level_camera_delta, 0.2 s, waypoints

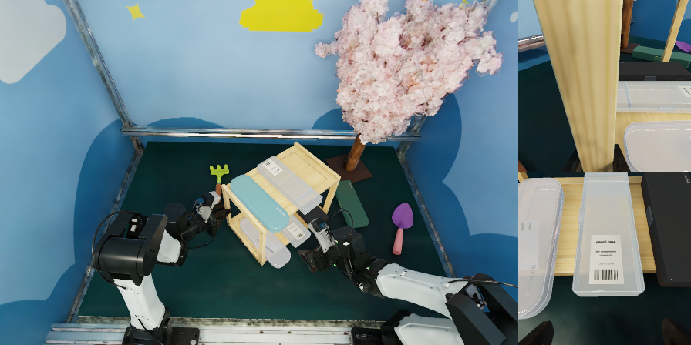R 179 816 389, -47 63 62, 80 1 60, 86. L -95 772 492, 77 16 62, 63 -1 -77, 18. Camera 877, 1 77 64, 100 -1 0

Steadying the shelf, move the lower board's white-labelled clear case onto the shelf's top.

R487503518501502500501 L500500500500499500482
